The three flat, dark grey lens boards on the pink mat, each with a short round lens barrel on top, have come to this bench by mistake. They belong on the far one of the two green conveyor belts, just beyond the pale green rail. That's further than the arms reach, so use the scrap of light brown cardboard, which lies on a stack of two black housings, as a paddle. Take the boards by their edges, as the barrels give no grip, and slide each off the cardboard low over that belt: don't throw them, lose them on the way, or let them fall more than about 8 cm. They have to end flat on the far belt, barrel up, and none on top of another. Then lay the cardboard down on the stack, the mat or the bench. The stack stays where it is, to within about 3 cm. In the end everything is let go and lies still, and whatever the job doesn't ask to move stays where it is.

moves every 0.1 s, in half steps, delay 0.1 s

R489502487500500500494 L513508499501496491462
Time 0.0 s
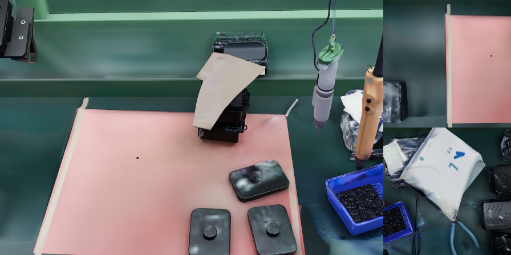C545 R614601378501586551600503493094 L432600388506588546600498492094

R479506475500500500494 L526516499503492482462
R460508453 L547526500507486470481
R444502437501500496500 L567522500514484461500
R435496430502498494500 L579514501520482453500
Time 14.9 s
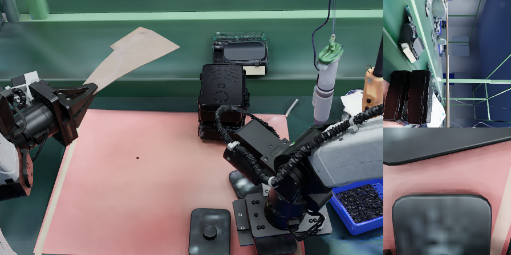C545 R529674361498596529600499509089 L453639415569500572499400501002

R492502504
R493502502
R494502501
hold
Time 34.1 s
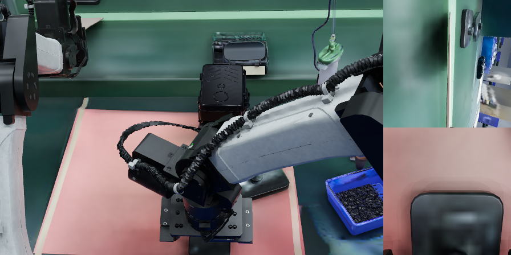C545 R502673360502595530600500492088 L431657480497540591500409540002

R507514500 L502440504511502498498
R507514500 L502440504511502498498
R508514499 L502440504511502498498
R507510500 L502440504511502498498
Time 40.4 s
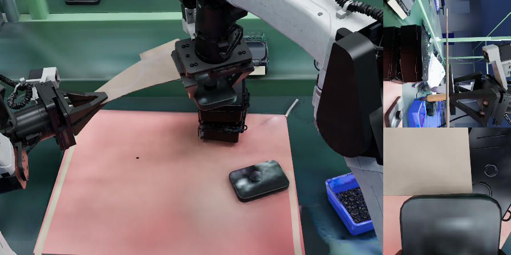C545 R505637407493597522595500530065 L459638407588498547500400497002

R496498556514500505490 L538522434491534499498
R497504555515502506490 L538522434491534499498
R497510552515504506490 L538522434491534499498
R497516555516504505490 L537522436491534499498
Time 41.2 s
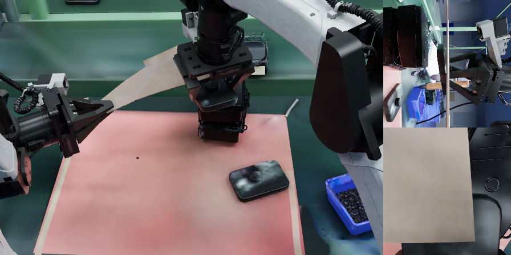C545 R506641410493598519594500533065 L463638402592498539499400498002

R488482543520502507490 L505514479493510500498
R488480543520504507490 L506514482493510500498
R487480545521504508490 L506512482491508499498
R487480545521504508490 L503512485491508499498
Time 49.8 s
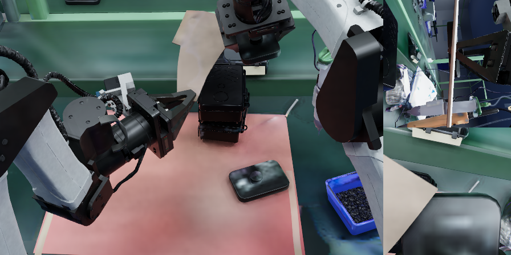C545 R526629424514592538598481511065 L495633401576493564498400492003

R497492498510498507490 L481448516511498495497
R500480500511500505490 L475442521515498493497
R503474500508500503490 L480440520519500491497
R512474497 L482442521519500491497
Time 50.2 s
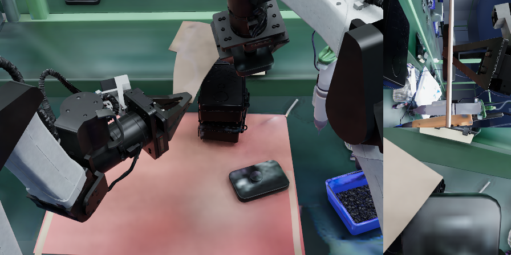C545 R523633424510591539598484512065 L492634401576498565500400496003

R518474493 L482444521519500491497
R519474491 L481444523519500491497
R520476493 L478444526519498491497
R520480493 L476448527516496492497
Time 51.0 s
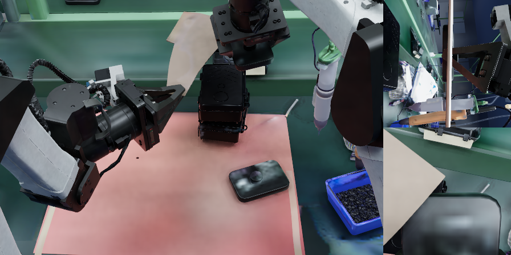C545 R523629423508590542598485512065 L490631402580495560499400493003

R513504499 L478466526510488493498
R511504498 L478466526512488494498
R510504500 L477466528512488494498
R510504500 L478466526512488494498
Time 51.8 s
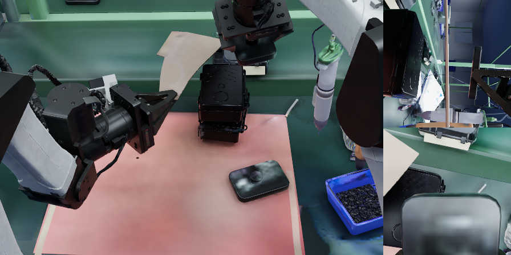C545 R524626422508590544598486512065 L487637406576502565499400505002

R501530506494502495490 L506426495535504493498
R501528506495502496490 L506428495532504494498
R501528506495502496490 L505434494531502495498
R499524504 L504444491526502494498
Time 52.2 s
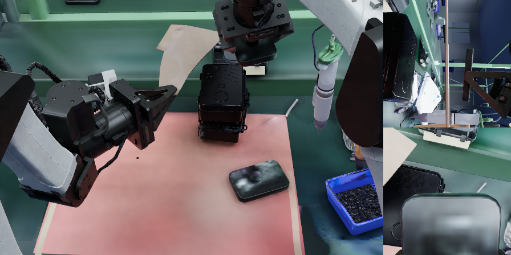C545 R524626422508590543598485512065 L487634407576499565498400501002

R499520504 L503458492522502497498
R500512503 L504472495514502498498
L504484495508502499498
L504492495
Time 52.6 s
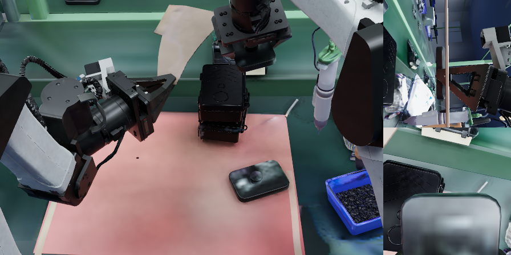C545 R524629423509591541598484513065 L487629406576492565497400491002

L502498497
L504502498
L504504498
L503504500
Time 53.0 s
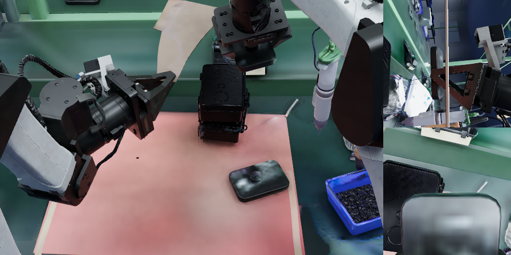C545 R524629423510591541598484513065 L487627406576490565496401489002

L500504500
L499506502
L499504502
R499496502 L499504502
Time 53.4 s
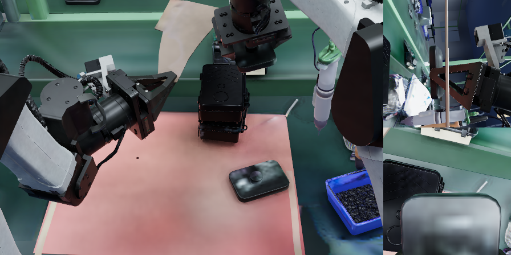C545 R524630423510591541598484513065 L487627406576490564496401489002

R499496502 L499504502
R499496502 L499504502
R499496502 L484528501490496503498
R499496502 L470552500484492505498
L477576498478490506498
L486598492471488509498
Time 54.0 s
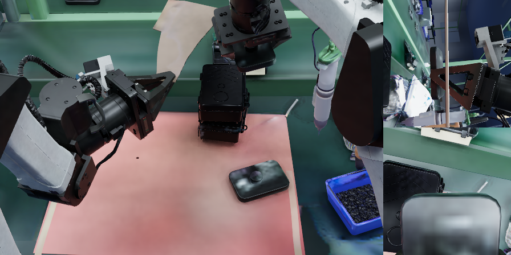C545 R524630423510591541598484512065 L486628406575491565497401490002

L523590489474494508498
L553570489480496507498
L553548489486498505498
L555542496488494506498
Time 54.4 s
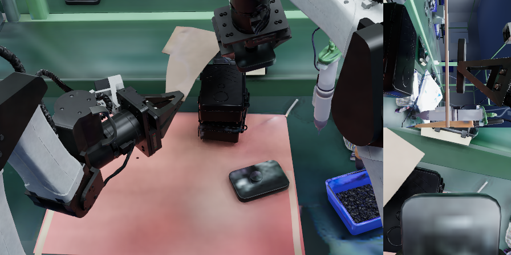C545 R524630423510591541598484512065 L491637403576499565499400499002

L557538507491492506498
L546536509491492506498
R483490493496494505490 L529550508490492507498
R467482484491488509490 L511560513488490506498
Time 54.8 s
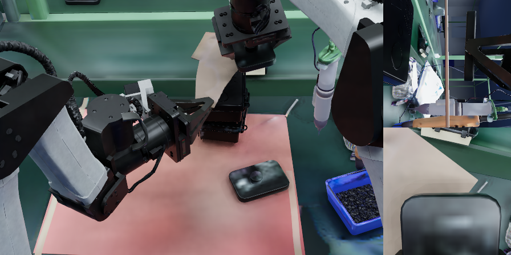C545 R524629423510591541598484512065 L502638401578499563499400500002

R453476476486482512490 L503564512488490506498
R446488466479478515490 L504552508493494502498
R446510456473474510490 L498534506496494499498
R448522452470474508490 L498526506498494499498
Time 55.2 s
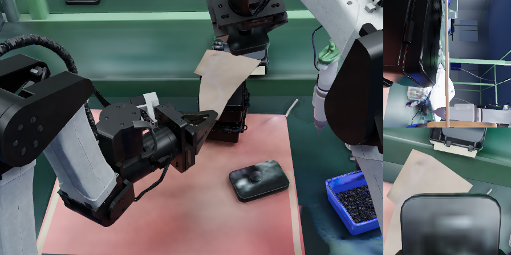C545 R520622424502590544598491515065 L503646402576506564503400505002

R459526458472478504490 L496518505500494497498
R465522460475480504490 L498516503
R471522459476480502490 L498514503
R470518463479480502490 L498514503
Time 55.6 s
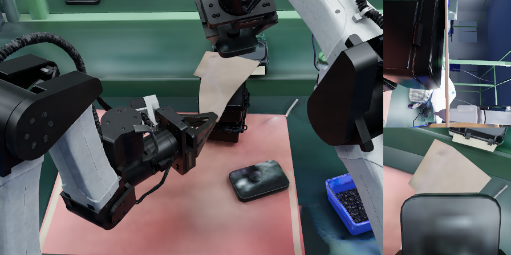C545 R515621421496592539598495521065 L503647403576505565502400504002

R470518463479480502490 L498516503
R468518466480482503490 L498518503496496499498
R468518469484482505490 L499516502496496499498
R472518474486484505490 L497510500
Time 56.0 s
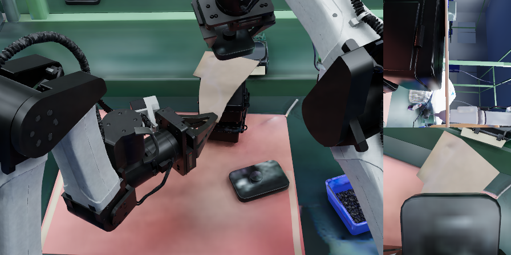C545 R513621419494593536597497524065 L503648403575504566502400504002

R475518477488484503490 L497510500
R479518477488486503490 L496510502
R481518479489488502490 L497510500
R483516480489488502490 L497510500
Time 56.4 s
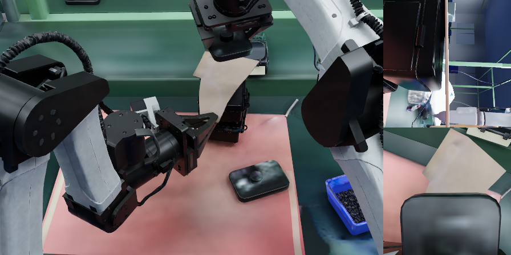C545 R512621418492594534597498526065 L503648403575503566501400504002

R481510481490488503490 L497508500
R485508484493490502490 L497508500
R489508487494492501490 L497508500
R496508492494496498490 L497508500
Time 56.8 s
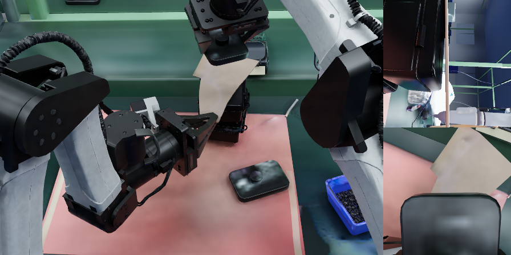C545 R510623417490594532595500530065 L503648403575503566501400504002

R501502496 L497508500
R504500498 L497508500
R506508495495500496490 L497508500
R508512493494502495490 L498508499
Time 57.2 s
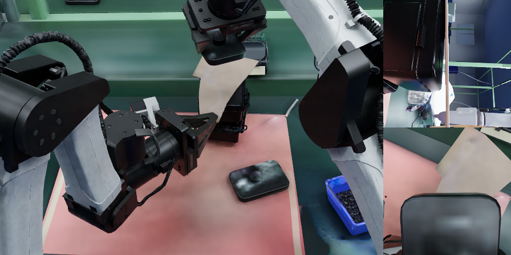C545 R509622417488594532595501531065 L503648403575503566501400504002

R508510493494502495490 L498508499
R508508493495502496490 L498508499
R509504491 L498508499
R509502491 L498508499
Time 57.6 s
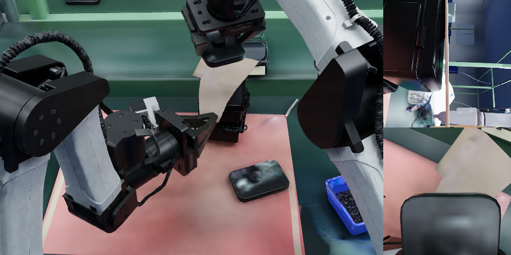C545 R509623417488594531595501532065 L503648403575503566501400504002

R509502491 L498508499
R507502490 L498508499496500502538
R506500492 L500508497496502502538
R505494494 L501500498500502500524
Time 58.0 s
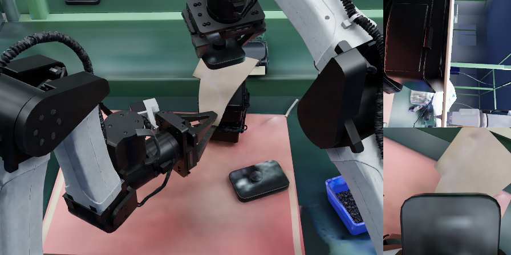C545 R509624417489595530595501532065 L503650403574506567502400507027

R505490494 L502488497504504498500
R505490494 L502482497507504498500
R504490495 L502482497507504498500
R502486497 L502484497507502498500
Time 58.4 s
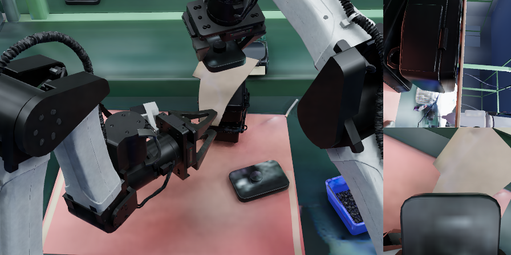C545 R509625416490595529595500532065 L503651403574508567503400509039

R502484497 L502484497507502498500
R504488495 L503482500507494498500
R505492494 L502482501507486498500
R505494494 L499482504508474499500
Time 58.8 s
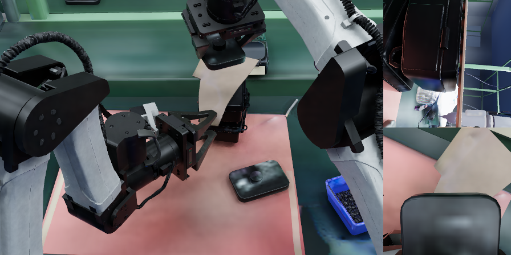C545 R509624417489595530595501532065 L503651403573508567503400509039

R505496494 L498480506508464499500
R505500494 L493478510508456499500
R504504495 L485478514508448499500
R504506495 L480476517508444499500
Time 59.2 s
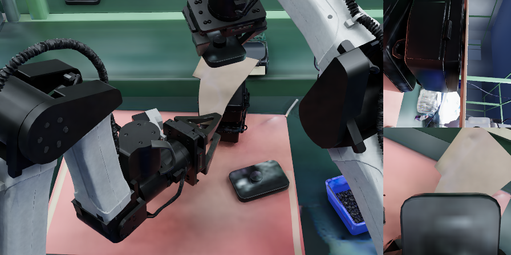C545 R510623416489594531595501531065 L504652401564509576504400508039

R502508497 L477476518507444498500
R502508497 L477476521507448498500
R501506498 L479476522505454496500
L485478521505466496500
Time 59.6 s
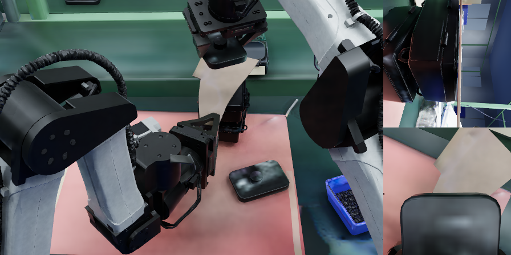C545 R510623416489595530595501531065 L503651401547508588504400506039

L488486516502478497500
R501504498 L493492512501486498500
R502510497 L500492510501490498500
R504512495494500498490 L504494508500494497500
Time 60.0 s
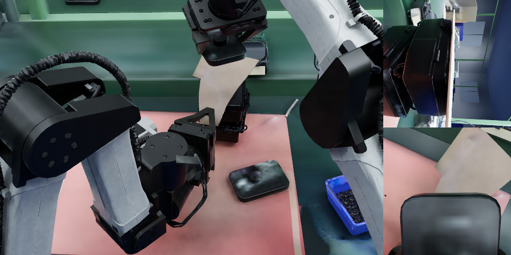C545 R509622417488594532595501531065 L501649403538506592503400505039

R504514495494500498490 L505494506
R504514495495500496490 L508498503
R504514495495500496490 L504502501
R504512495495500496490
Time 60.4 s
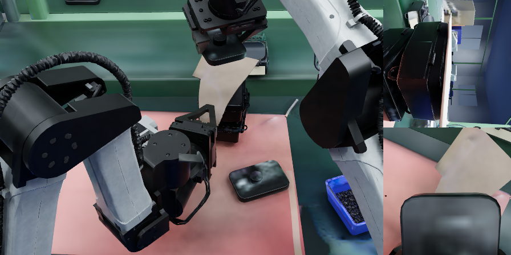C545 R510622416488594532595501531065 L501648403536505593502400505039

R502508497
R502506497
R502506497
R502506497
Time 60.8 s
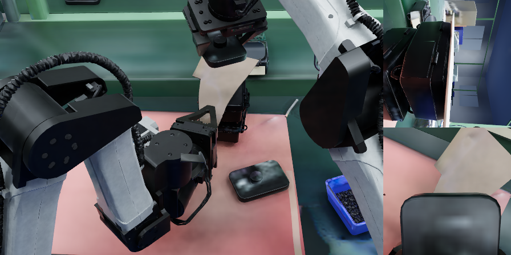C545 R510623416489595531595501531065 L501649403535506593502400506039

L500496500
L500496500
hold
hold
hold
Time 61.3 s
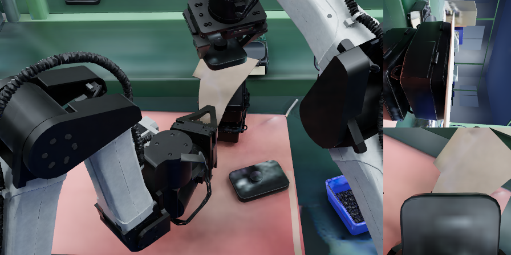C545 R510624416490595529595501531065 L501649403535506593502400506039

hold
R500496500
R500496500 L500494500502500501460
R500496500 L500490500502500501460
R500496500 L500488500502500501483
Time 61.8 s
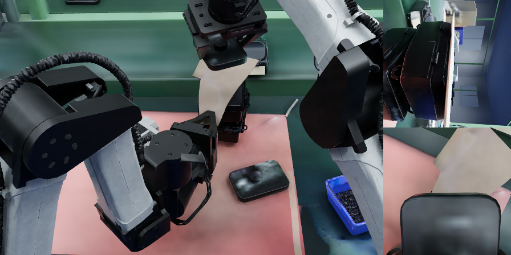C545 R510624416490595529595501531065 L501649403535505593502400505009

R500496500 L500496500
R500496500 L494474498503502500500
R500496500 L488452499508504499500
R500496500 L468452494508520499498
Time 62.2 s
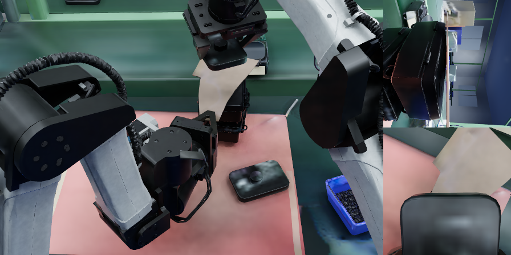C545 R510624416490595529595501531065 L501646403535504593501400504002

R500496500 L448472489506534502498
L433504486500546507498
L445512477500556507498
R500496500 L460506466502564504498
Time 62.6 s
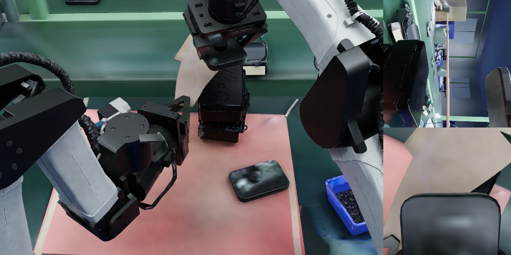C545 R510624416490595529595501531065 L489640405543501590499400502002

R500496500 L468502459503570502498
L471498454506572502498
L469494450507574500498
L471492444509576501498
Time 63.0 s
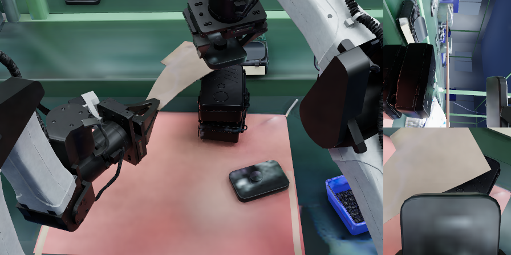C545 R510623416489595530595501531065 L478642406562503578499400505002

L474494444509574501498
L493494452509560501498
L496504458506554502498
L493512462500548503498
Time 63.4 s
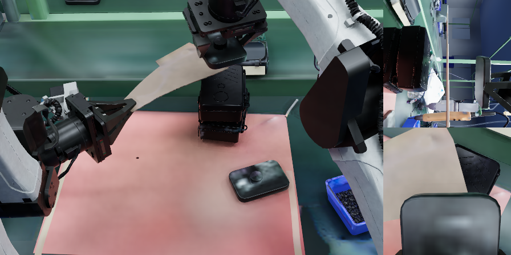C545 R510623416489595530595501531065 L471639403580500560498400502002

L481514471500542503498
L479514477500534503498
L489520477497528500498
L492524477494524501498
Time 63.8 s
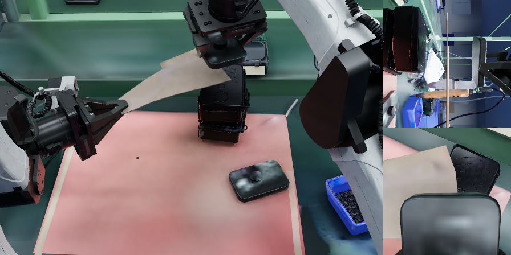C545 R510623416489595530595501531065 L468638401588499547499400499002

L489522482494522501498
L485520487497520500498
L481522489497520500498
L485524487494518501498
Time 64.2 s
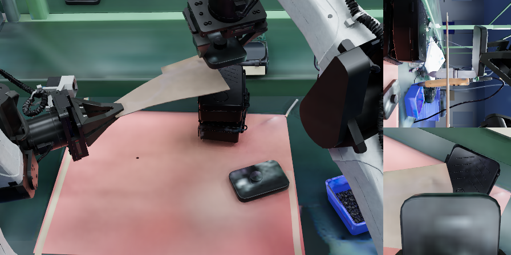C545 R510623416489595530595501531065 L466638400592499539500400499002

L491520489496514499498
L495518489496510499498
L497518490496508499498
L498516493496506499498
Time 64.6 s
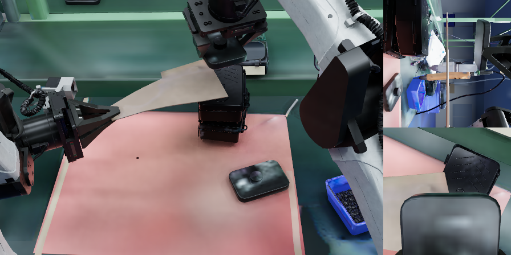C545 R510623416489595530595501531065 L465639399594500535500400500002

L496516495
L497516498
L497512498
L498506499
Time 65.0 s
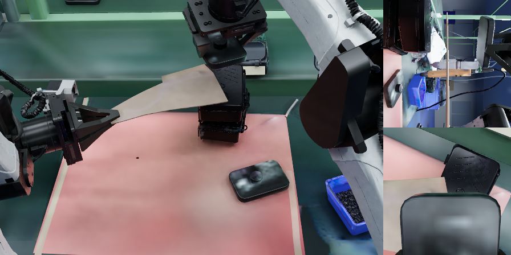C545 R510623416489595530595501531065 L465640398594500533499400501002

hold
hold
hold
R492526497497500498490
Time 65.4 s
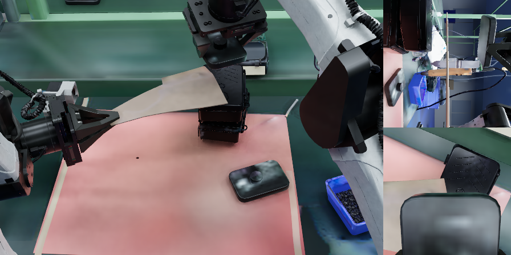C545 R510623416489595530595501531065 L465641398595500533499400501002

R485546494
R482546497
R465524521513502509490
R450500548529502518490
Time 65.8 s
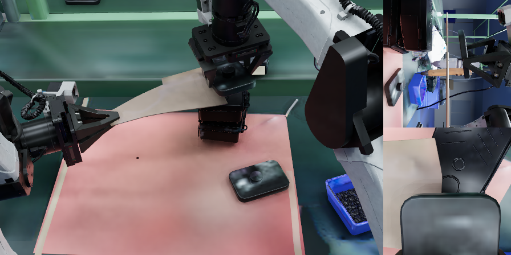C545 R513634409499599514595497532065 L465641398595500533499400502002

R446494557536502522490
R445496559536502522490
R446488564538502523490
R444488566538500523490
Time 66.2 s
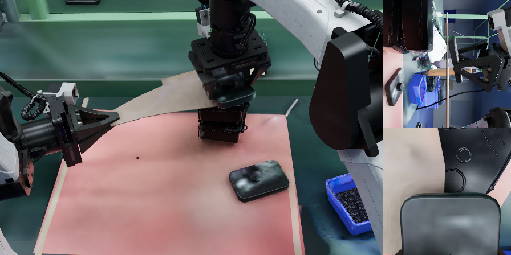C545 R513637407500599512595496531065 L464641398595500533499400503002

R448492564536500522490
R448498564535500520490 L500496500
R448502564535500520490 L503496500
R450506562533500519490 L503496500
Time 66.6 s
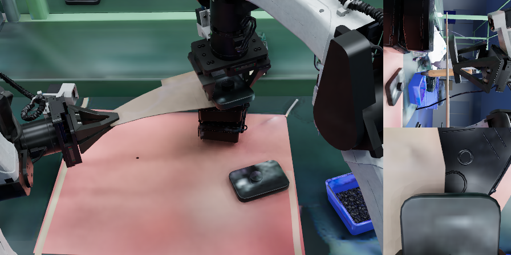C545 R513638407499599514595497531065 L464642398594500533499400504002

R451506561531500518490 L501494498
R449504559531500518490 L501494498
R450502558530500517490 L501494498
R452502556530500517490 L502494497
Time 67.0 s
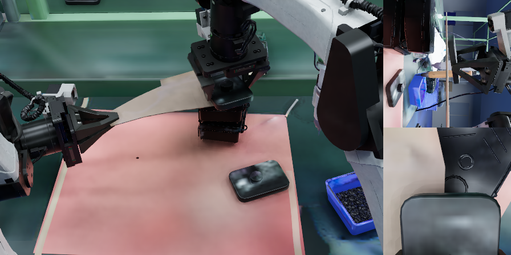C545 R512639408498599515595497530065 L464642399594500534499400504002

R452502556528500516490 L501494496
R453502557528500516490 L502494497
R454500556527498517490 L502494497
R456498554525498516490 L504494495
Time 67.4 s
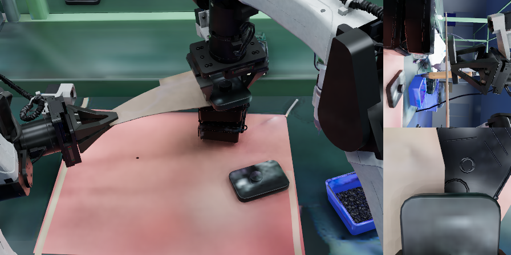C545 R512639408498598517595497530065 L464642399594500535499400504002

R459496552523498517490 L504494495
R460494548521498515490 L505494494504504501498
R463494547521498515490 L505494494
R468494544518500513490 L505496494
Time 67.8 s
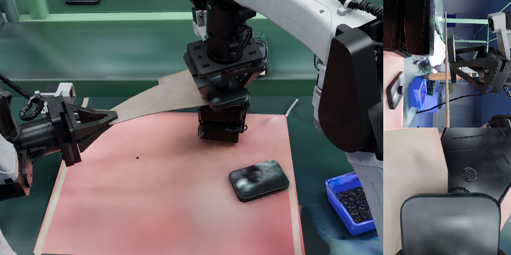C545 R510640410496598521595497530065 L464641399594500535499400503002

R476496537515500511490 L504498495
R483496530511500508490 L502498497
R491498523508500506490
R497500515
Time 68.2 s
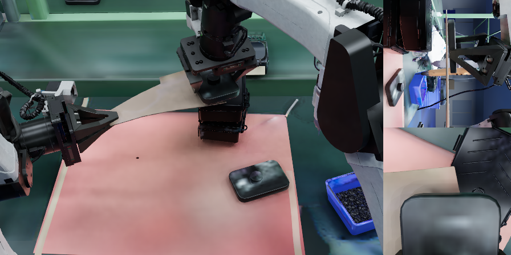C545 R507639414492596527595499531065 L464641398595500532500400500002

R502500507 L498504506496496499498
R506500502 L497504508496494499498
R506500502 L497504508496494499498
R506500499 L498504506496494499498
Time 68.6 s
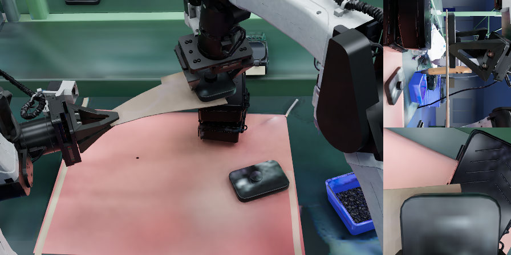C545 R506639415491595528595500531065 L464640398595500531500400500002

R506500499 L498504506496494499498
R506500499 L496504505496496499498
R506500499 L498504503
L498504503
L498502503
L498502503
L498502503
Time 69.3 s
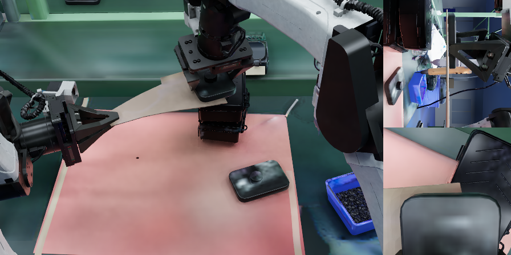C545 R506639415491595528595500531065 L464641398595500532499400501002

hold
hold
hold
hold
